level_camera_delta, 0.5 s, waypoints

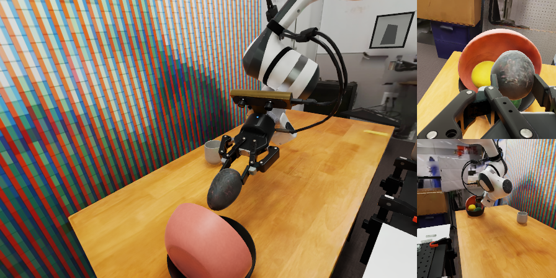R 31 258 352, -53 35 -77, -83 -3 56, 45. Camera 424, -4 44 90, 100 8 0

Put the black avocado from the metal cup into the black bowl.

R507495486494502500460
